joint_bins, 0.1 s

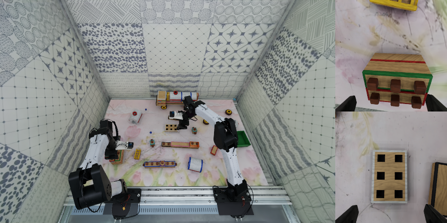R joints 24 134 115 -56 -27 -62, 441 -22 70, 3 52 -86, 100 -2 3, 81. L joints 15 74 54 -62 -2 100, 225 366 100, 10 3 -99, -99 -7 -10, 86. Camera -112 59 894, 63 -1 -78, -1 -100 0

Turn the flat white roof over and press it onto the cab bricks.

128 129 127 129 128 129 238 128 128 128 128 128 128 255
